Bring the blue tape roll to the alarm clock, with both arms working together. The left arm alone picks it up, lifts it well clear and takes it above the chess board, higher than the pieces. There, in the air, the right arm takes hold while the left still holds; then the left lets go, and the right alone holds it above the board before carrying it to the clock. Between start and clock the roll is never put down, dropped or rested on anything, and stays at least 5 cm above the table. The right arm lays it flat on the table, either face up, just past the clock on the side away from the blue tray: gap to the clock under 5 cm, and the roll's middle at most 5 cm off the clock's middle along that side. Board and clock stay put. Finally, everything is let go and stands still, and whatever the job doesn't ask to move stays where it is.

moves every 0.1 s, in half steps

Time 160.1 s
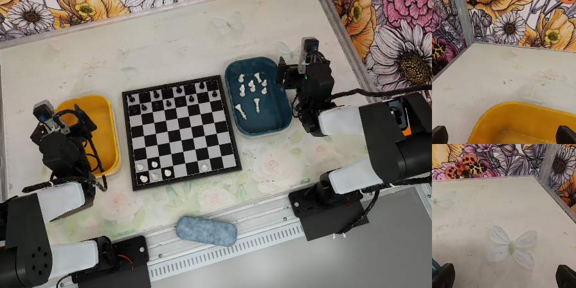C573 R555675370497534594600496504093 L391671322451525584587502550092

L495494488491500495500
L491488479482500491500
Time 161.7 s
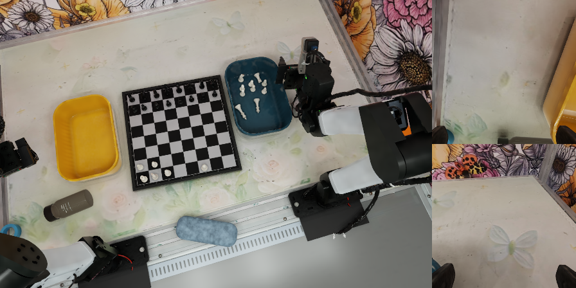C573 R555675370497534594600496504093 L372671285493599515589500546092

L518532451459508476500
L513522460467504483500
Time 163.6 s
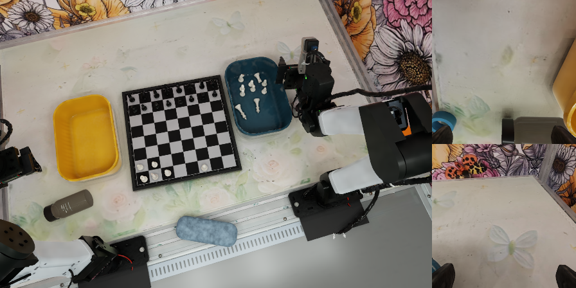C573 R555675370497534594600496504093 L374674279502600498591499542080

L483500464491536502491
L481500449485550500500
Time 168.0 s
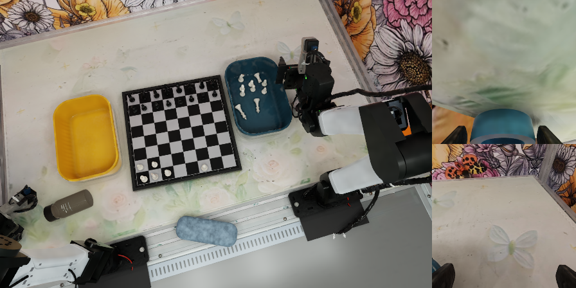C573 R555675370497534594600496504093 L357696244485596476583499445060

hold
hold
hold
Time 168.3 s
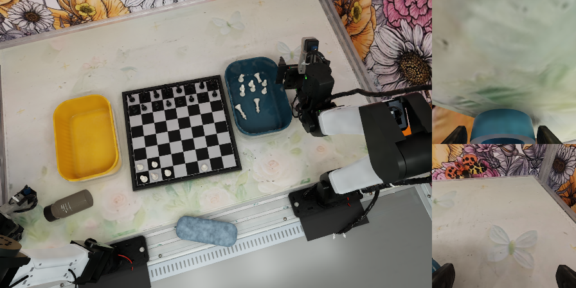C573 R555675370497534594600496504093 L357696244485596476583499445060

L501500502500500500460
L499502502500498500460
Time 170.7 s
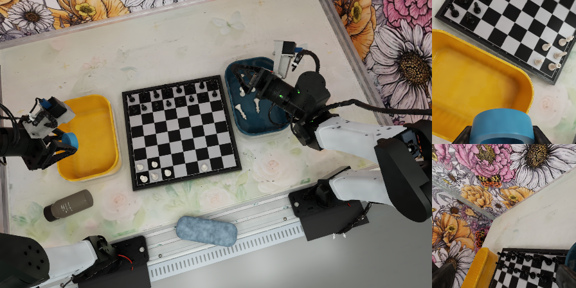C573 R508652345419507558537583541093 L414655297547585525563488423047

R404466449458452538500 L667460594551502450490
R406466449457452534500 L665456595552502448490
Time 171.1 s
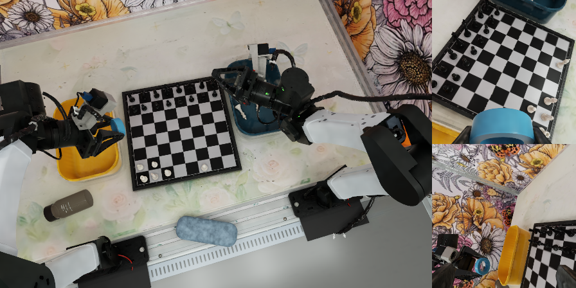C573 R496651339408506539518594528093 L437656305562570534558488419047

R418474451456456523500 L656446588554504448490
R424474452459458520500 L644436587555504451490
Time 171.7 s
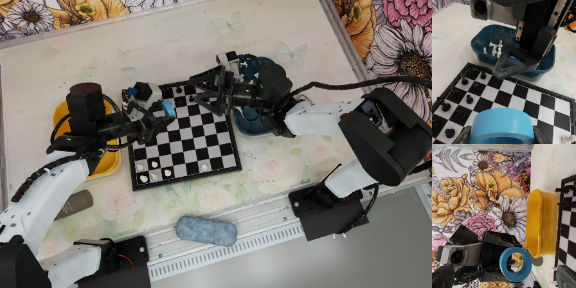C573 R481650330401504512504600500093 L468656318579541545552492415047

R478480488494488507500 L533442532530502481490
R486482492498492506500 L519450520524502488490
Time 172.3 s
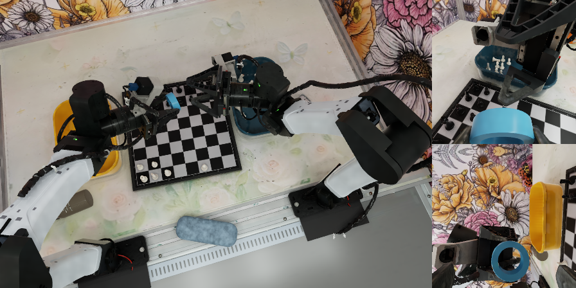C573 R479650328400503508503600496093 L471653321581534548553495415047

R494484500505498505500 L507474504513502497490
R494490498 L506478502511502497490
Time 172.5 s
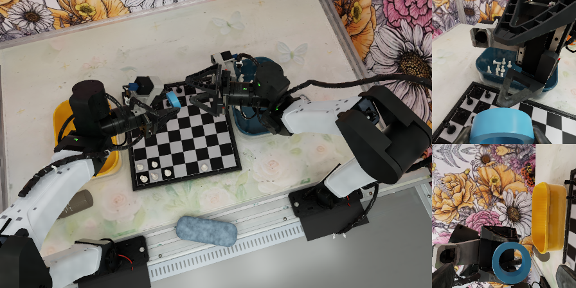C573 R479648328400502508501600498093 L471652322581532549552496415047

R496494499 L504482499507502498490
L502488499
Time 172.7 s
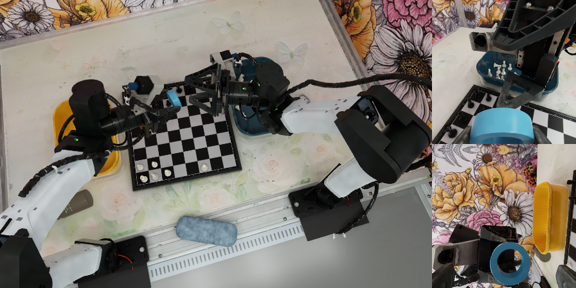C573 R478648328400501507501600498093 L471651322581531549552498415047

L501492496
L501494498
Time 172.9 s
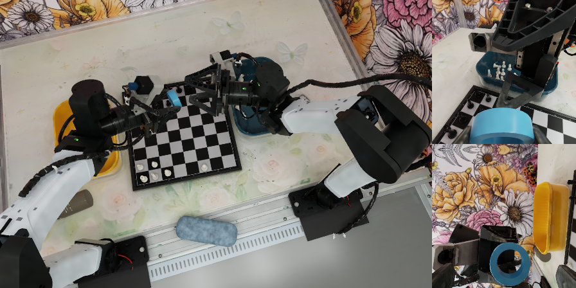C573 R478648328400501507501600498093 L472651322582531549552498414047

L501494498
L501494498
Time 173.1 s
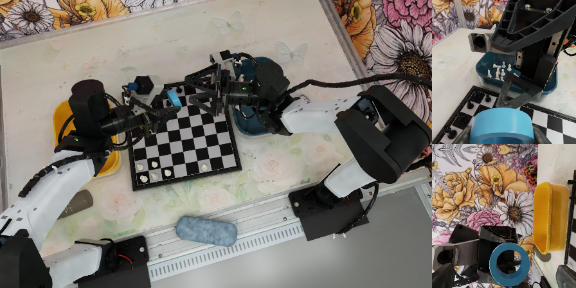C573 R478648328400501507501600498093 L472650322582531549552498414047

L501496498
hold
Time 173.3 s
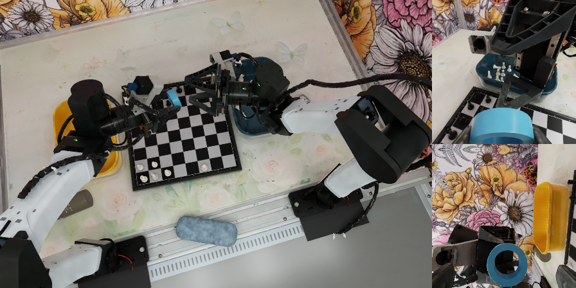C573 R478648328400501507501600498093 L472650322582530549552498414047

hold
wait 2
R482502489500500500493
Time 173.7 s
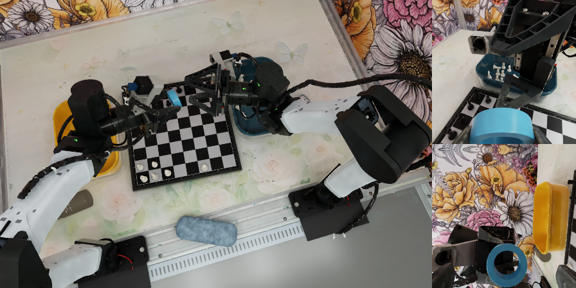C573 R478648328400501507501600498091 L472650322582530549552498414047

R465502478501500498493
R455502473499500498490
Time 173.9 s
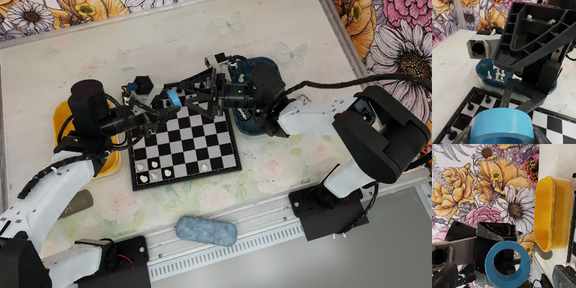C573 R475647324400500504500600499085 L472650322582530549552498414047

R462504481499504498494
R480510499499508498487
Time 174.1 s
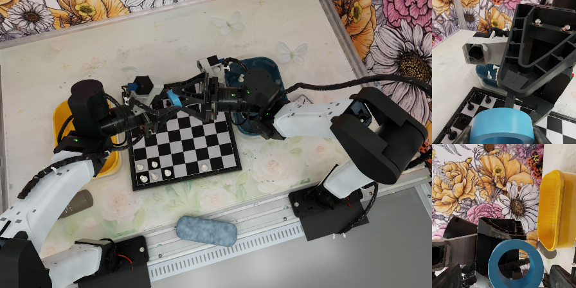C573 R471646322400499503499600499079 L472650322582530549552498414047

R493516509497510495489
R501514513497508495494
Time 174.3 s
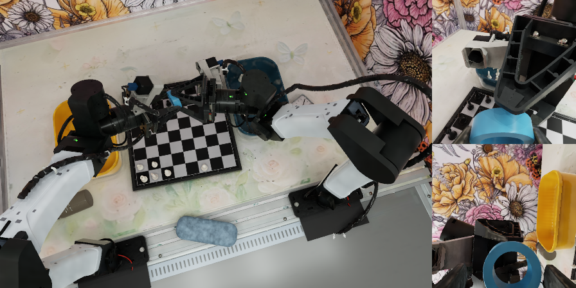C573 R471647322400500504500600499071 L472650322582530549552498414047

R501508511499506498500
R502508509499504498500
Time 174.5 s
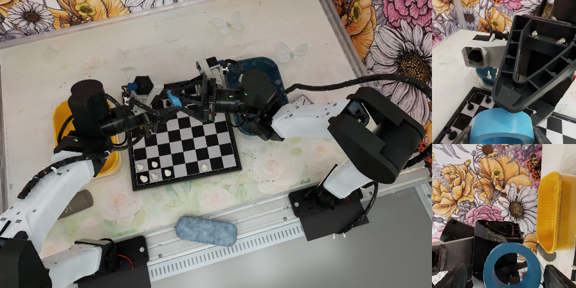C573 R471647322400500505500600499071 L472650322582530549552498414047

R502510509
R502508507499504498490
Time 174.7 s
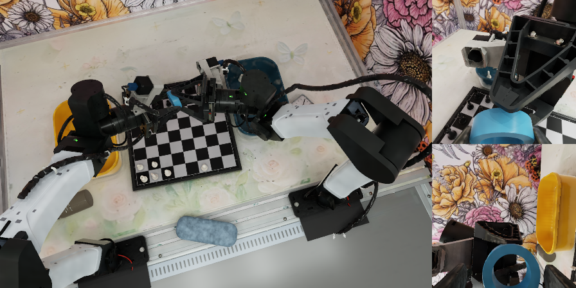C573 R471648323400500505500600499068 L472650322582530549551498414047

R503506505499504498490
R501506502499502498494
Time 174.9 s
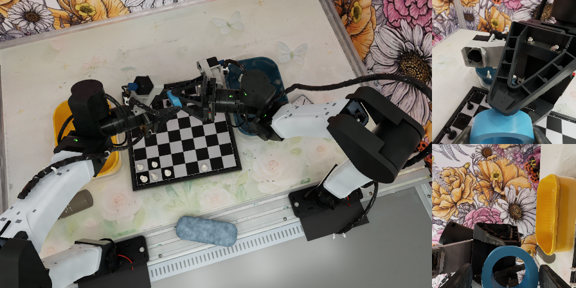C573 R471648323400501506501600498061 L472650322582530549551498414047

R502504501
hold
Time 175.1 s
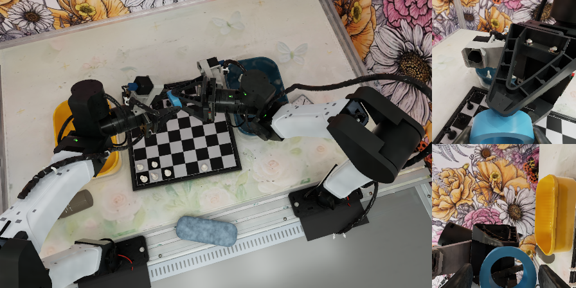C573 R471648323400501507501600498061 L472650322582530549551498414047

hold
R500500500500500500460
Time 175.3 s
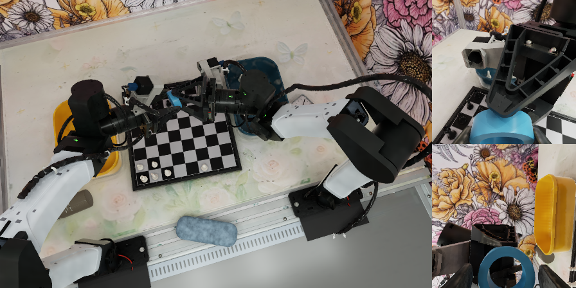C573 R471648323400502507501600498061 L472650322582530549551498414047

R500498500502500501460
R500496500502500501460
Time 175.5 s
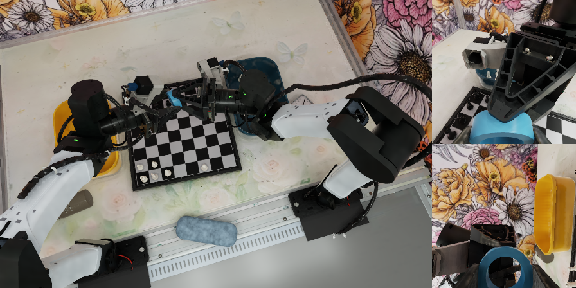C573 R471649323400502507502600497047 L472650322582530549551498414047

R500498500502500501460
R500498500502500501460
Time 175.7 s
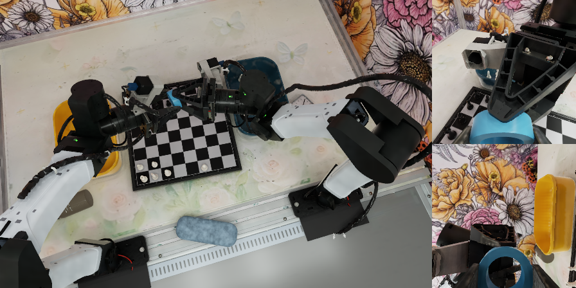C573 R471649323400502507502600497047 L472650322582530549551498414047

hold
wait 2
L498500501500500500540
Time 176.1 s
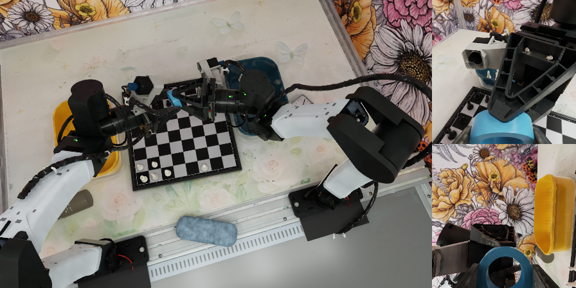C573 R471649323400502507502600497047 L472650322582530549551498414050

L498500501500500500540
L487496494500500500539
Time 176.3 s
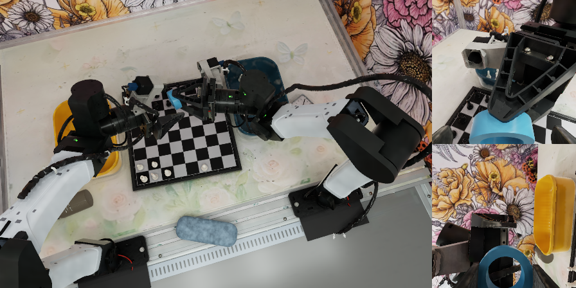C573 R471649323400502507502600498047 L472650321582530548551498414086

L478492488502500501508
L456482471
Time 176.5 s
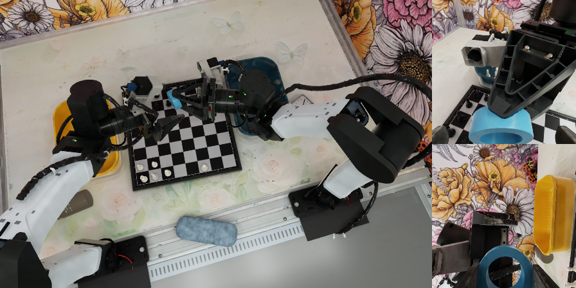C573 R471649323400502507502600498047 L471649321582531548552497414091

L433474459
R523498508504498495490 L421474447
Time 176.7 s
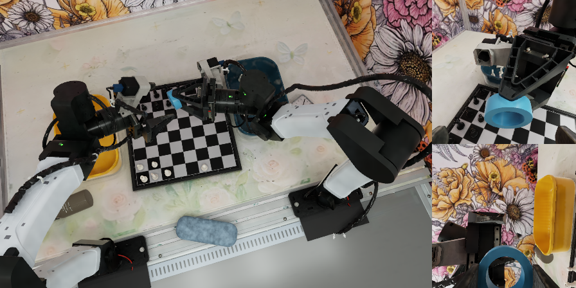C573 R471649323400502507502600498047 L466646320581530550553499415091

R545498517510498486490 L425484440
R586498526520496474490 L444498445494508500500
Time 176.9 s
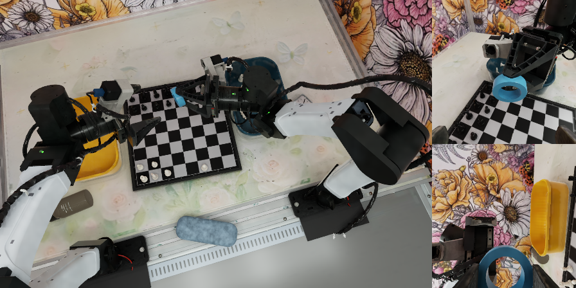C573 R474648326400505509505600501047 L457643316580529552555500416091

R616498524526492466490 L459502452494510500500
R639512513529488454490 L480500466496510499500
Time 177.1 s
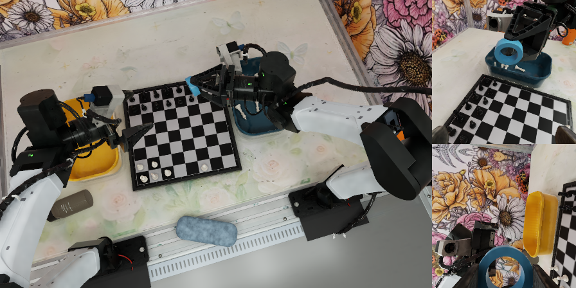C573 R482645330401508511509599508047 L455644313580530551554498416091

R648532503527484445490 L492494477501508498500
R652542496525480440490 L500492485502508499500
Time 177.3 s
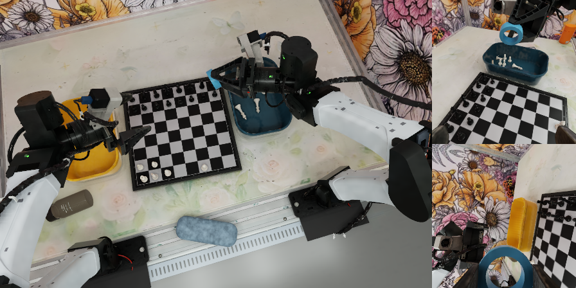C573 R497644336404522516524595521047 L454644311581531549553497415091

R656544491523478440490 L500490492502506499500
R659550479521476439490 L497490495
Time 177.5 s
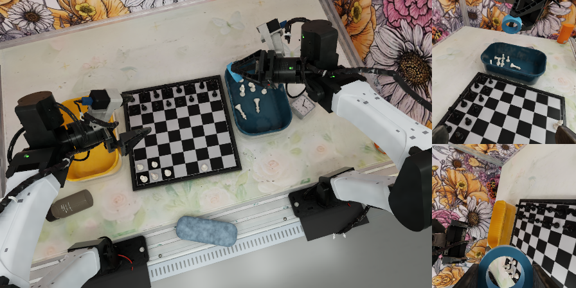C573 R510645340408534519538588529047 L454644311582531549552497415091

R664550470518474441490 L497490497
R666546463518474441490 L499494498
